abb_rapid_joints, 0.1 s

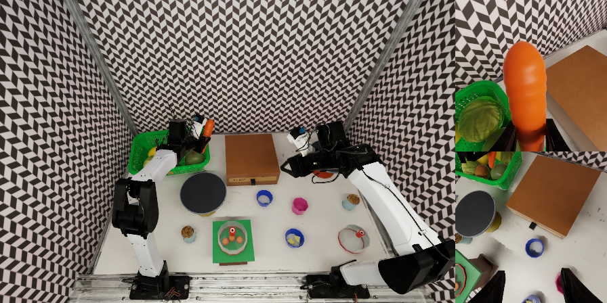R joints 16 80 87 -59 -21 -6, 323 -149 285, 43 49 -76, 54 -81 -22, 59. L joints -9 107 83 -7 21 13, 530 166 206, 72 -47 -50, -55 -84 0, 28. Camera -111 55 892, 63 1 -77, 0 -100 -2
T_ROB_R: MoveAbsJ [16.1,80.3,86.8,-59.4,-20.9,-6.3], vmax, fine, tool0;
T_ROB_R: g_MoveTo 58.5;
T_ROB_L: MoveAbsJ [-8.6,107.4,83.2,-7.4,21.0,12.9], vmax, fine, tool0;
T_ROB_L: g_MoveTo 27.8;

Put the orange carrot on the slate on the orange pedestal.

T_ROB_R: MoveAbsJ [16.6,81.8,87.7,-59.7,-24.8,-1.8], vmax, fine, tool0;
T_ROB_R: g_MoveTo 58.7;
T_ROB_L: MoveAbsJ [-8.9,106.1,82.7,-2.0,24.8,17.3], vmax, fine, tool0;
T_ROB_L: g_MoveTo 0.0;
